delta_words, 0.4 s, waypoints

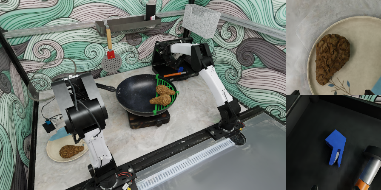R 240 597 1037, 48 73 48, 71 1 -71, 36. L -303 569 412, -27 91 -31, -72 2 69, 70. Camera 665, 0 64 77, 100 1 0

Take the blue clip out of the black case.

R right 0 tipaway 0 open 1 L left 8 up 4 near 7 tipnear 2 ccw 1 tipleft 3 close 1
